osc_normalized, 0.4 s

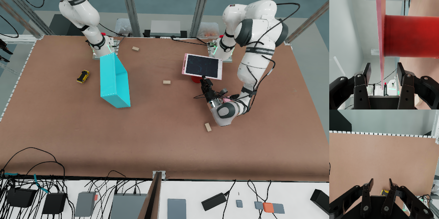R 309 -921 301, 0 0 -100, -100 -2 0, 55. L 341 294 148, -94 -34 3, -4 1 -100, 50. Camera 840 28 931, -32 0 -95, -2 100 1

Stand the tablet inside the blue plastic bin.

[0.000, 0.000, 0.000, 0.000, 0.000, 0.000, -0.22, -0.058, -0.020, 0.002, 0.002, -0.005, -0.007, -0.13]
